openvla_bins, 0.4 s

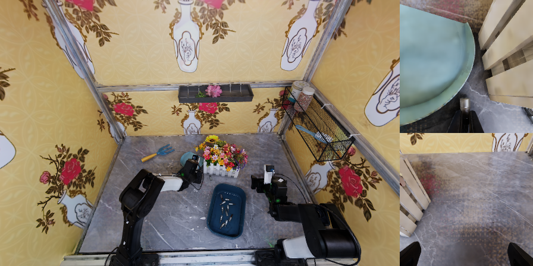R 328 234 894, -2 -34 94, 100 0 2, 93. L -14 242 992, 32 8 94, 94 12 -33, 8. Camera 892, -2 -70 -71

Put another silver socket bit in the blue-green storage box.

128 128 128 128 128 128 255 125 124 104 132 131 126 0
